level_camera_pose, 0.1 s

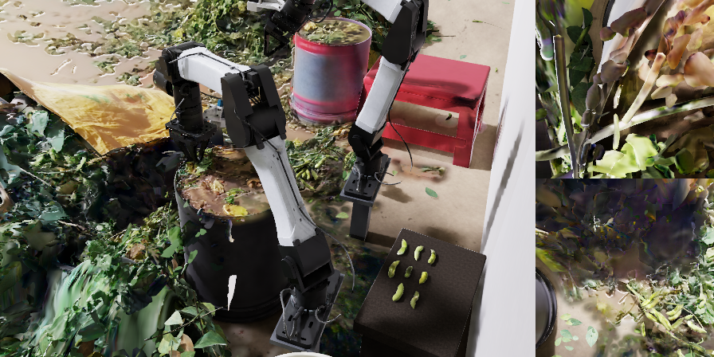R 18 544 1286, -44 88 18, 38 0 93, 94. L -168 716 1037, 2 100 -4, 80 -4 -60, 15. Camera 1048, 0 60 80, 100 0 0
R504636571456588518538500593094 L458679509502600496580496440015

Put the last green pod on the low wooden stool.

R504636571456588518538500593095 L458679509502600496580496440008
